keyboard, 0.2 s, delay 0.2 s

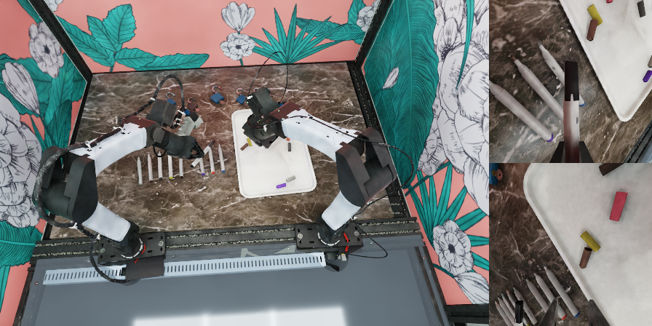R 10 779 513, -33 87 36, 74 47 -47, 25. L -160 795 453, 60 79 10, 76 -53 -38, 11. Camera 888, -2 88 47, 100 2 0

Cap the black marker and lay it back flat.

R> d21 f4 w4 k1 q3 l3 L> a6 f3 w2 i1 q4 j3 x11
